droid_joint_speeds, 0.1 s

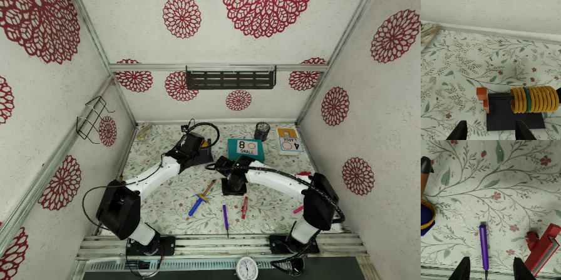R joints 51 98 76 -65 -2 52, 195 -43 114, 3 7 -100, 1 -100 -7, 41. L joints -32 89 65 -21 -32 -28, 401 161 206, 80 14 -58, 17 -99 0, 45. Camera -127 54 885, 64 -1 -77, -1 -100 0

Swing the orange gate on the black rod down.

[0.09, 0.11, 0.03, 0.06, -0.19, 0.04, 0.56, 0.00, 0.00, 0.00, 0.00, 0.00, 0.00, 0.53]
